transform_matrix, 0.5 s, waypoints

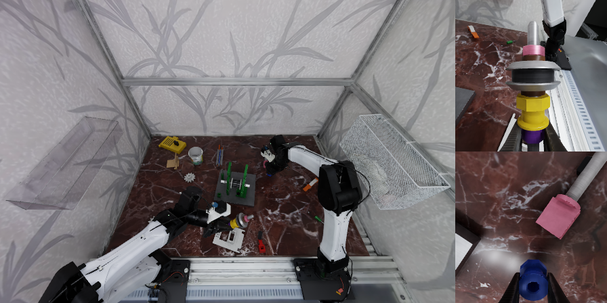R 433 -178 48, 19 11 -97, 47 -88 -1, 29. L 128 50 156, -11 -92 -38, -98 4 20, 22. Camera -51 61 800, 64 -1 -77, -1 -100 0
right matrix: 0.863 0.468 0.193 0.433 0.453 -0.884 0.114 -0.178 0.224 -0.011 -0.975 0.048; gripper: 0.029
left matrix: 0.169 -0.979 -0.114 0.128 -0.393 0.039 -0.919 0.050 0.904 0.200 -0.378 0.156; gripper: 0.022

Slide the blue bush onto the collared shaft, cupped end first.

right matrix: 0.856 0.468 0.222 0.435 0.451 -0.884 0.124 -0.178 0.254 -0.006 -0.967 0.061; gripper: 0.018
left matrix: 0.169 -0.979 -0.113 0.128 -0.394 0.038 -0.918 0.050 0.904 0.199 -0.379 0.156; gripper: 0.011
